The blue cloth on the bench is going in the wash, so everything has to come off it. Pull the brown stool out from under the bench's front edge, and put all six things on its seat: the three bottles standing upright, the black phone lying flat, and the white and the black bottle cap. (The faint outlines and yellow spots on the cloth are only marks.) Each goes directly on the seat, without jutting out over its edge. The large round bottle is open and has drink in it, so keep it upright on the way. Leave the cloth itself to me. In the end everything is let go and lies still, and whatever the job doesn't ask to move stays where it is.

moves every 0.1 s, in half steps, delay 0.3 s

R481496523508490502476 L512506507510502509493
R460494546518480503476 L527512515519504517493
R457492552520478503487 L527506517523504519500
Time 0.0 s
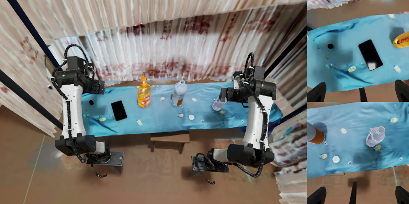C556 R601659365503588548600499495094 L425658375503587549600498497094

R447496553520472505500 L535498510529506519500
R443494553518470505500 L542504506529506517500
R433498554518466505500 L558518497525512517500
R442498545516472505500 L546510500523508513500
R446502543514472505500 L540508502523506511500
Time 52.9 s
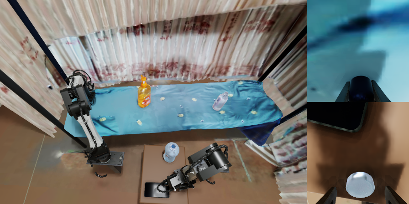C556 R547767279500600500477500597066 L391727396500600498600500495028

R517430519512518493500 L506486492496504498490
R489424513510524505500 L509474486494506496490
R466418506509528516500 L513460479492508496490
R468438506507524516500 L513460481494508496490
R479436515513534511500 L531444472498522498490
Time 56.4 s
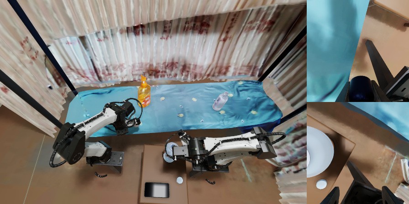C556 R555711315512591540585470543058 L457721338498600497531498405028

R540450574520526509500 L550522459506524492490
R542450574520526509500 L548524461504524492490
R542448576520526509500 L548526459504526494490
R540448578522524509500 L546528458502526494490
R538448582525524511500 L548528459504526492490
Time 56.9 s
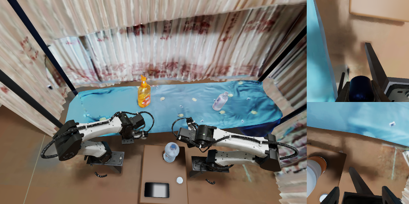C556 R562704328516589542595474519058 L467725327498600499507500400028

R536448586529524511500 L546528460502526492490
R535448588531524510500 L546530460502528492490
R535446592533524510500 L546530462501530490490
R539446596533526510500 L546530460501530490490
R541448598530526508500 L546530460501532490490
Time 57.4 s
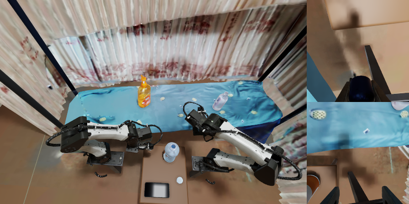C556 R574699340525588541597475496058 L475731318498600500484499401028

R541452598530526508500 L548530459501532490490
R541452598530526508500 L548530459501534488490
R522458577528516509500 L539518474501524488490
R522458577528518509500 L537520474499524490490
R530456583531520510500 L535526470500528492490
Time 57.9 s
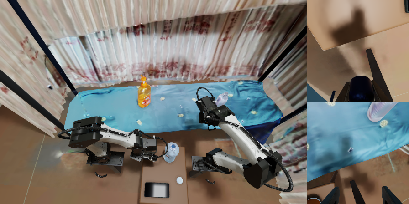C556 R585694353532585542594478473058 L482738309498600500463500407028

R545454594531528510500 L536534460500534496490
R532458578530520508500 L535520470500526492490
R530458579530520506500 L543522470499526490490
R538456582530524506500 L552528467499528486490
R553452595532530506500 L556542457499534488490
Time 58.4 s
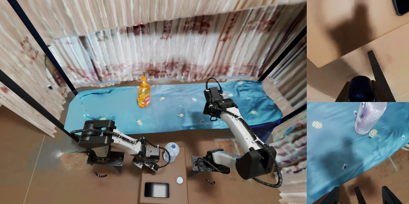C556 R595691365537583540588483455058 L485746302496600501446498416028

R540458578530524506500 L548528469497526488490
R536460574530522506500 L551528475497522486490
R536460572530524506500 L549530479497518486490
R542460576530526506500 L545536478497518488490
R540462570530524504500 L539532478497518488490
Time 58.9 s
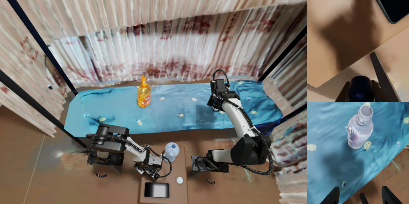C556 R602688374541582539581486444058 L489754296497600501434499425028

R527464555528518505500 L537516482497514488490
R521464551528516503500 L531510486497510488490
R521464549526516503500 L526508491498508492490
R521466549526516503500 L518510493498506494490
R522468547526514503500 L514510493500506496490
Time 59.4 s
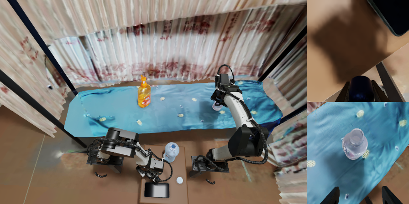C556 R608687381544582537575489435058 L492761294498600501429499429028

R520468543524514501500 L514508493500504496490
R520468545524512501500 L514508493500504496490
R518468545524512501500 L514508495
R518470541524512501500 L514506495498504496490
R514468537524510501500 L516502495498504496490
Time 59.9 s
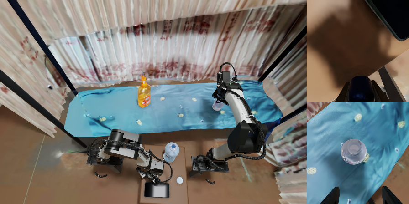C556 R611687384545582536572491431058 L492764293497600501428499431028

R512468533524508501500 L516498495498504496490
R510468532524508499500 L518496495498504494490
R508470532524508499500 L516496495498504494490
R508470532522508499500 L514496495498504494490
R508470532522508499500 L512496495
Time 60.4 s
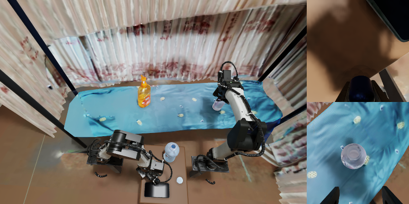C556 R613686385546582535570491429058 L491765293496600501428498431028

R507472528520506499500 L510496497
R505480522516504499500 L508496498
R505488512510502497500 L506496498
R504492506 L504496498
R504496500 L502496498
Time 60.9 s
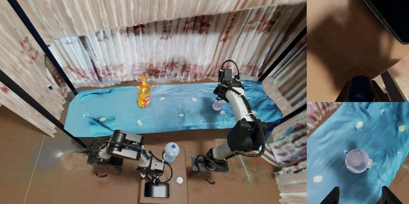C556 R613684388546579540569497427058 L493765293498600501427499432028

R504498496 L502496498
R504498496 L502498498
R502500496 L502498498
R502500496
R500500496
